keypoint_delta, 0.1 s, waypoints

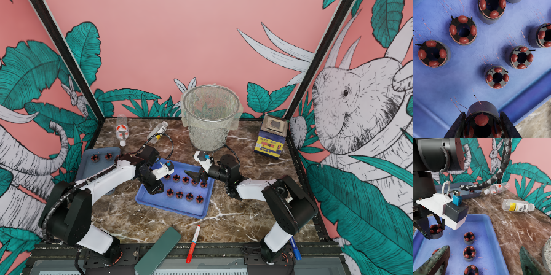R -39 734 446, -90 17 41, 40 -6 91, 80. L -184 830 377, 26 96 5, 63 -13 -77, 35. Camera 900, 3 77 63, 100 -4 0

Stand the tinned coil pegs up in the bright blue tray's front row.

R501501500497499497502498505 L504520499471510526492496510
